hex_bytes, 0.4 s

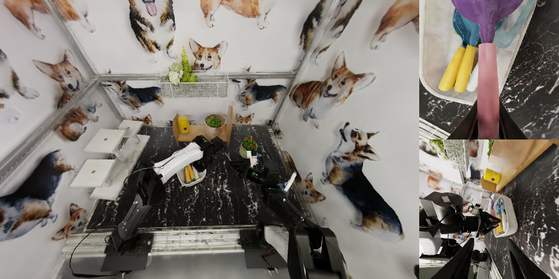R 115 608 344, -82 17 55, 29 95 14, 54. L -42 682 374, -13 98 15, 71 -1 71, 23. Camera 790, 0 76 65, 100 0 0

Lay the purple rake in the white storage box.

8037F280080C8067EC64C8048027F47F0804803FFF
